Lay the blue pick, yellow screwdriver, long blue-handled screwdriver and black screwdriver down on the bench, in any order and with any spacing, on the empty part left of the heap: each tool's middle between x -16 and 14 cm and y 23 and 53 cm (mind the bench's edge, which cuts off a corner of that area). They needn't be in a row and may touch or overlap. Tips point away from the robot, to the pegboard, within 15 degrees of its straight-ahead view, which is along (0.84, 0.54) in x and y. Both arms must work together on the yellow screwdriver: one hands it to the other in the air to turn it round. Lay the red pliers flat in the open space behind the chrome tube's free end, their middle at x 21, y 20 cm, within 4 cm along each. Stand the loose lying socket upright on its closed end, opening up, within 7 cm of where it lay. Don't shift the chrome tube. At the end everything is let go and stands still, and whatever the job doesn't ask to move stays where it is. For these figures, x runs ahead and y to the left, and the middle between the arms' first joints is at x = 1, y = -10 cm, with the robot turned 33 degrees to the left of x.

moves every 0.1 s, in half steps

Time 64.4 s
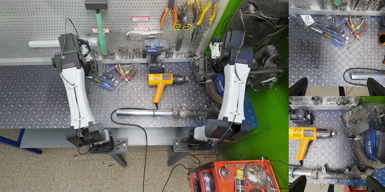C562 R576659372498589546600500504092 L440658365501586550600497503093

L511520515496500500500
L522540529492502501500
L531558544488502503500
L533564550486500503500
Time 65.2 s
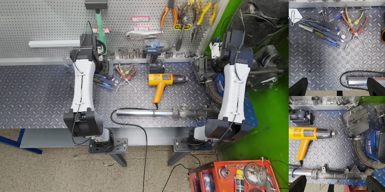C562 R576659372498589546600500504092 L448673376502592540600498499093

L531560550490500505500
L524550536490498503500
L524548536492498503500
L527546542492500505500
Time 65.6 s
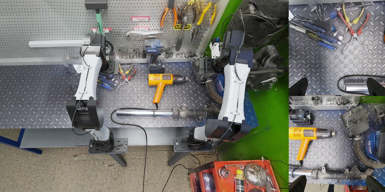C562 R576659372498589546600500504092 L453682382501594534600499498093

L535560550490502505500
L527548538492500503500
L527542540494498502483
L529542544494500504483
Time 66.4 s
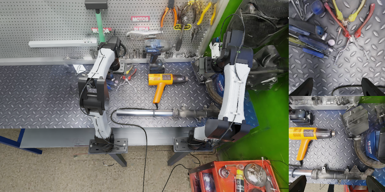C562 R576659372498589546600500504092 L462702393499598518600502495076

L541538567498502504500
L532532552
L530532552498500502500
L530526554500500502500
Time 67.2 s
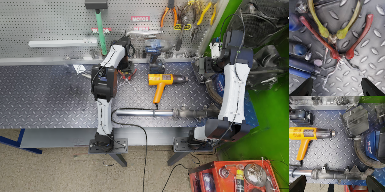C562 R576659372498589546600500504092 L470716404498600510600503493076

L511510521
L511512519500500502500
L511512517
L511512519500500502500
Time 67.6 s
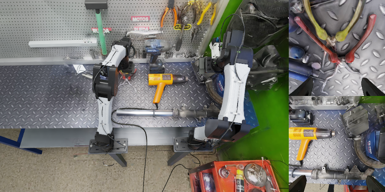C562 R576659372498589546600500504092 L470719405497600507600503493076

L511510517
L511510517500500502500
L511508515
L511502515
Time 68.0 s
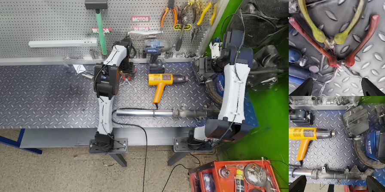C562 R576659372498589546600500504092 L470722406497600505600504493076

L509498515
L509494515
L509494513
L509494513
L509494513
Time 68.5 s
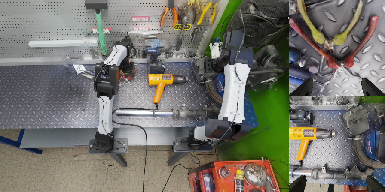C562 R576659372498589546600500504092 L471722406497600505600504493076

L507496510
L502498506
hold
hold
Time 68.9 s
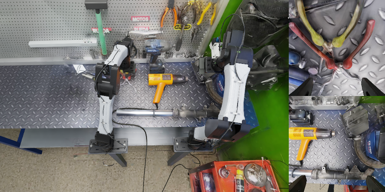C562 R576659372498589546600500504092 L472722407496600507600504493076

hold
hold
L504514498496500498500
L506528496492500499500
L504540496490500499500
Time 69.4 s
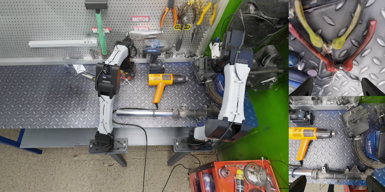C562 R576659372498589546600500504092 L472724407496600505600505493076

L504540496492500499500
L504528498
L504522498496500498500
L504522500
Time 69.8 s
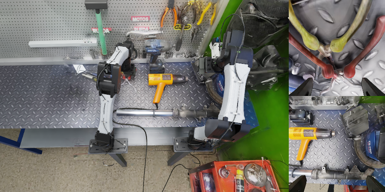C562 R576659372498589546600500504092 L471729407495600501600505493076

L502526500496500498500
L502520502
L502518504
L502518506500500500500
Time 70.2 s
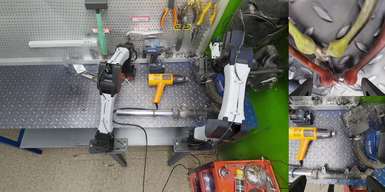C562 R576659372498589546600500504092 L471732406495600499600505493076

L502518504
L502516504
L502508504
L502502506
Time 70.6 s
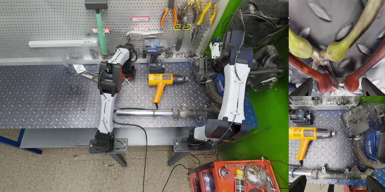C562 R576659372498589546600500504092 L471734406494600497600506493076

L502500506
L502500506
L502500506
L502500504
hold
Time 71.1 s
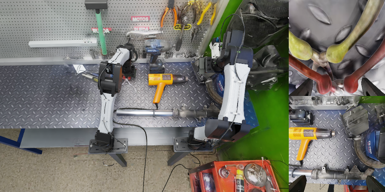C562 R576659372498589546600500504092 L472734407494600498600505493076

hold
hold
hold
L500500500500500500460
L500500500500500500460
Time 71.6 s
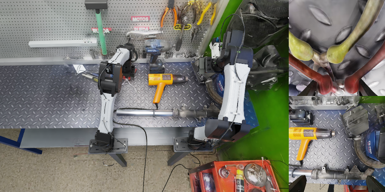C562 R576659372498589546600500504092 L472734407494600499600506493058

L500500500500500500460
L502500498500500498460
L502500498500500498460
L502480502504500498490
L502458506510500497490
L503438510516500497490
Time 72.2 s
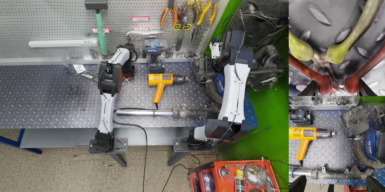C562 R576659372498589546600500504092 L472734407494600499600506493058

L503418512520500495490
L503420512518500495490
L503430508516500497490
L502448504512500497490
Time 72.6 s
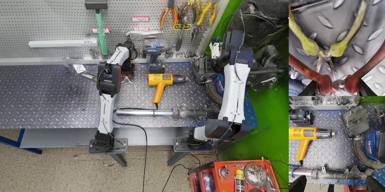C562 R576659372498589546600500504092 L472729408495600503600505493058

L502456502510500497490
L500456502510500497490
L500456502510500497490
L500462502508500497490
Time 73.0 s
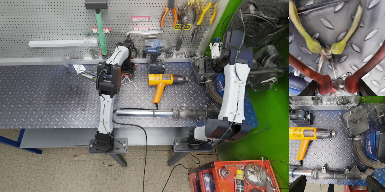C562 R576659372498589546600500504092 L472725409496600507600505493058

L500476498
L500496496
L500506494
L500508494
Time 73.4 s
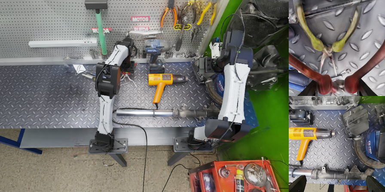C562 R576659372498589546600500504092 L472723409496600509600504494058

L500506496
L500504498
L500504498
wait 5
L499504492498510500490
L499504484496518500490
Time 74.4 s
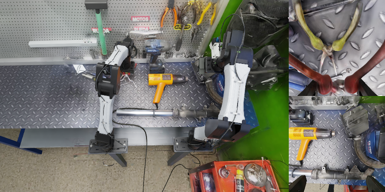C562 R576659372498589546600500504092 L472724408496600507600505492058

L498502472494532500490
L500494468496544500490
L502484466500552500490
L504478470502556498490
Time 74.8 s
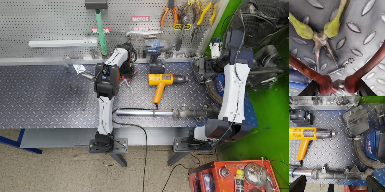C562 R576659372498589546600500504092 L471726400496600501597504475058

L504480470500558498490
L506486468500560498490
L506490466498562498490
L506490466498562498490
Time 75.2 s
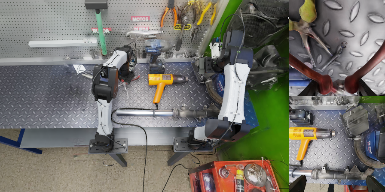C562 R576659372498589546600500504092 L471725394496600498588502453058

L506490468498562496490
L506490468498560496490
L506490468498560496490
L508492465498560496490
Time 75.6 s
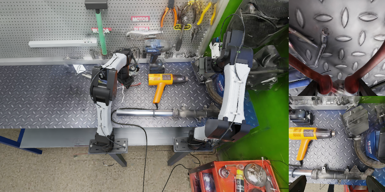C562 R576659372498589546600500504092 L470725386496600493570498428058

L508492465498562496490
L506492466498562496490
L506496470498560496490
L504500474498560498490
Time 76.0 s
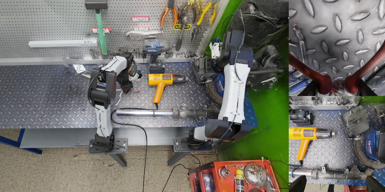C562 R576659372498589546600500504092 L470725379495599490548493412058

L505516482500546498490
L503526490502532498490
L502530494502522498490
L502524496502516500490
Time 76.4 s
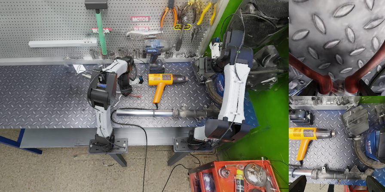C562 R576659372498589546600500504092 L471729376495599490534492406058

L502520498502512500490
L502518502502508500490
L500520502502506500490
L500522504
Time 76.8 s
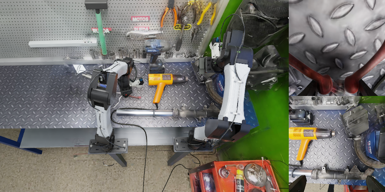C562 R576659372498589546600500504092 L471731376495599491532493406058

L500524500
L500522500
L500520500
L500516500
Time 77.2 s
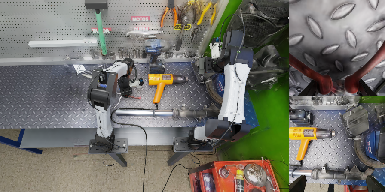C562 R576659372498589546600500504092 L471732376496600492532494405058

L500516500
L500516500
L500516500
L500514498
L500512496
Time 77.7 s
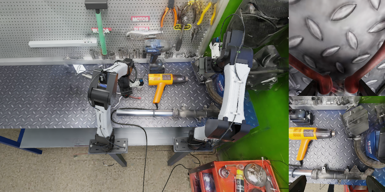C562 R576659372498589546600500504092 L471734376496600492531493405058

L500510498
L500504500
hold
hold
L500502500500500500523
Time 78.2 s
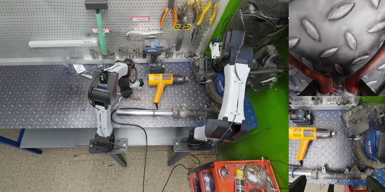C562 R576659372498589546600500504092 L471734376495599491530493405059

L500502500500500500523
L500502500500500500520
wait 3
L502472506510500497500
L505442514520500495500
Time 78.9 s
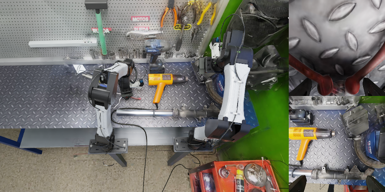C562 R576659372498589546600500504092 L471734376495600492530493405080

L502420526528494494500
L499404538536486492500
L492422537530470492500
L486444535520456493500
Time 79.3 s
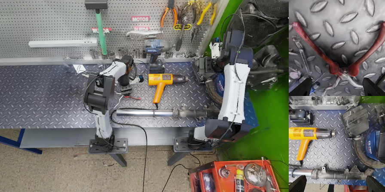C562 R576659372498589546600500504092 L471726379498600502534503406080

L484460535514446493500
L479462540514440493500
L476468538510436493500
L474474536508436493500
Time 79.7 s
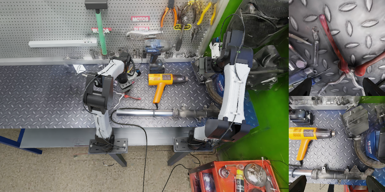C562 R576659372498589546600500504092 L469723383499600507557506418080

L474480536506436494500
L472484534506436494500
L472484534505436492500
L472482534505434492500
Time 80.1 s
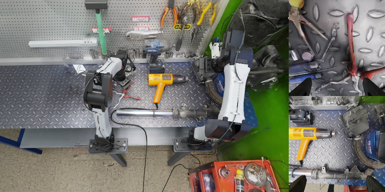C562 R576659372498589546600500504092 L466723387498600507578506437080

L474480534505434492500
L476482534505436492500
L476482534505436492500
L476482534503436492500
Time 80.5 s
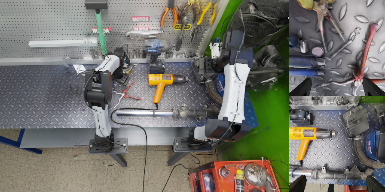C562 R576659372498589546600500504092 L463723390498600507592505461080

L476482534503434492500
L476482534505434492500
L474482534505436492460
L474482532505436490460
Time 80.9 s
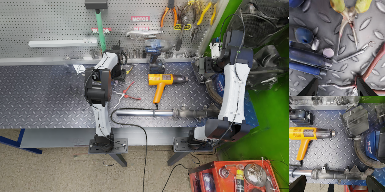C562 R576659372498589546600500504092 L459723394498600507599503489051

L474484532505436490480
L476484532505434492500
L476482532505436492500
L474482532505436492500
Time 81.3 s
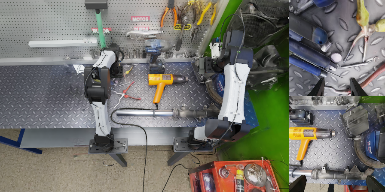C562 R576659372498589546600500504092 L456723398498600507599501517041

L472482532505434492500
L472484532505434492500
L474484532503434492500
L474484530503436492500
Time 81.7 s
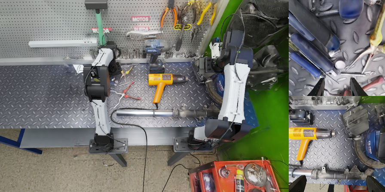C562 R576659372498589546600500504092 L453722402498600507590499544041

L472484532505436492500
L472484532505436492500
L472484530505434492500
L472484530505434492500
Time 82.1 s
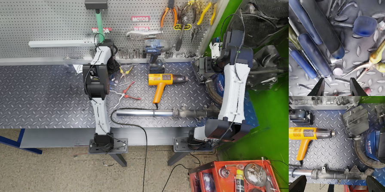C562 R576659372498589546600500504092 L450722406499600508576496565041

L472484528503434492500
L472484530503436492500
L472488528503436492500
L474492524506436494500
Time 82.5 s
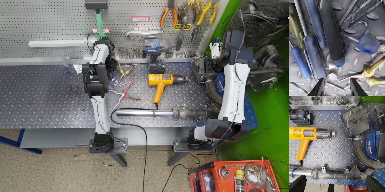C562 R576659372498589546600500504092 L446722409499600508552494585040

L479498517502450494500
L483502513500464496500
L485504515500476496500
L485504511500482498500
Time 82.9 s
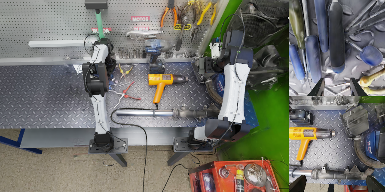C562 R576659372498589546600500504092 L445725411499600506539495592040

L483502511500486498500
L483502511500486498500
L485496511500488498500
L487492509500490498500
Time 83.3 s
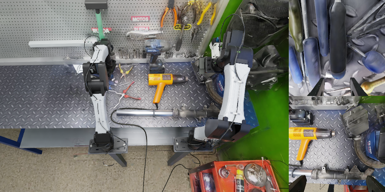C562 R576659372498589546600500504092 L445728411499600504536496593040

L487488509502490498500
L487486509504492500500
L487486509504492500500
L486486507502492500500
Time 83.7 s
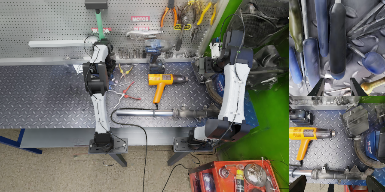C562 R576659372498589546600500504092 L444727411499600504535496594040

L488488507502492500500
L494492504
hold
hold
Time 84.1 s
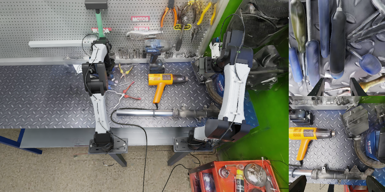C562 R576659372498589546600500504092 L443726412499600505532495595040

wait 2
L500510500
L498520502498504500500
L498530498494504500500
L498534498494504500500
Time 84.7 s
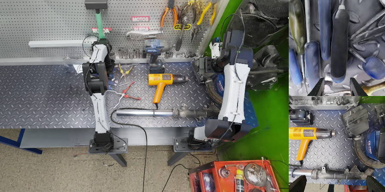C562 R576659372498589546600500504092 L443729412499600502532498595040

L498524502
L498516504
L498516506500504500500
L498520504
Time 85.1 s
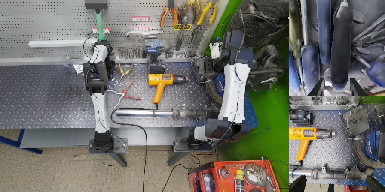C562 R576659372498589546600500504092 L443732411499600501532500595040

L498522504
L498520506
L498516504
L498514502
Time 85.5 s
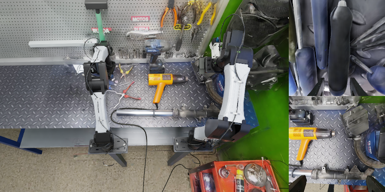C562 R576659372498589546600500504092 L443733412499600501532500595040

L498512500
L498510500
L498508500
L498508500
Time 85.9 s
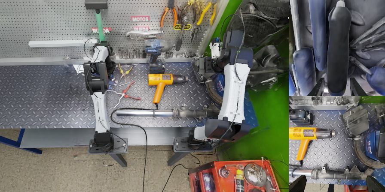C562 R576659372498589546600500504092 L443734413499600501532499595040

L498508498
L500508494
L500506494
L499506492
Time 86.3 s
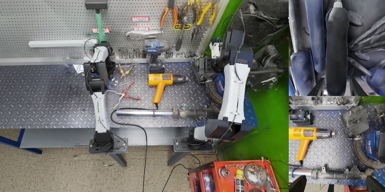C562 R576659372498589546600500504092 L443734413499600502533499594040

L500502496
L500502496
hold
hold
hold
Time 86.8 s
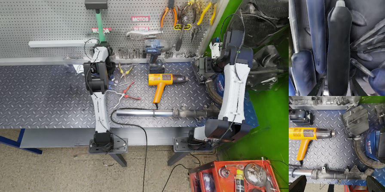C562 R576659372498589546600500504092 L443735412499600501533499594040

hold
L500500500498498500460
L500500500498498500460
L500498502500498500473
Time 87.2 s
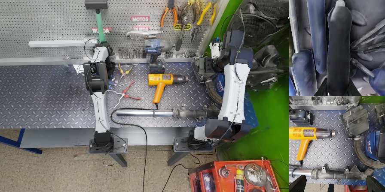C562 R576659372498589546600500504092 L443735412499600501533500594028

L500500504500498500473
L500500502500500500473
L500478506506500502490
L499458510510500501490
L499436512514500501490
L499416516520500503490
L499418518520500503490
L499420518520500503490
L499428516518500503490
L499434514516500501490
